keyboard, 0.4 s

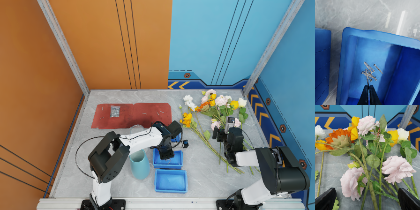R 370 817 499, 14 41 90, 99 -6 -13, 94. L 47 847 358, 17 99 2, 18 -1 -98, 3. Camera 900, 0 77 63, 100 1 0

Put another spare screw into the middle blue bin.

L> x3
